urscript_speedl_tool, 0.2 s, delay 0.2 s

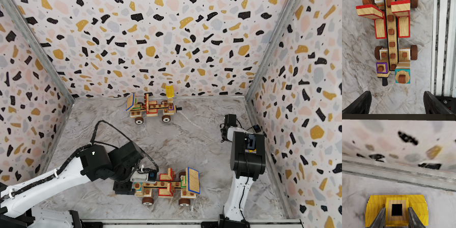R 388 878 519, 78 61 15, 19 -1 -98, 30. L -158 707 258, 23 97 12, -7 14 -99, 71. Camera 907, -2 77 63, 100 3 0

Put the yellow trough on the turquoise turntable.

speedl(in_tool([0.206, -0.024, -0.184, 0.06, -0.10, 0.01]), a=5) # right
rq_move(255) # right
speedl(in_tool([0.077, -0.045, 0.036, 0.01, 0.52, -1.09]), a=5) # left
rq_move(59) # left
